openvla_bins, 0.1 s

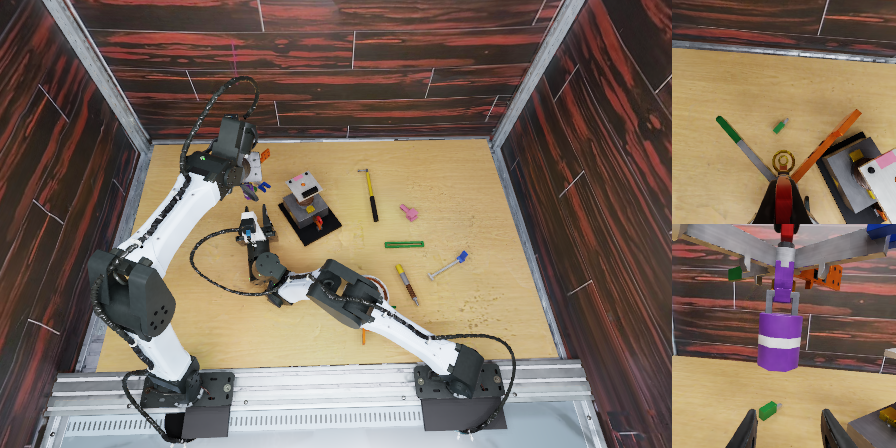R -214 -38 988, -14 -95 27, 99 -14 3, 41. L -224 -140 892, -11 -22 97, 99 -10 9, 8. Camera 936, 1 -50 -86

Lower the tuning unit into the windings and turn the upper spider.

128 128 128 128 128 128 114 128 128 128 128 128 128 0
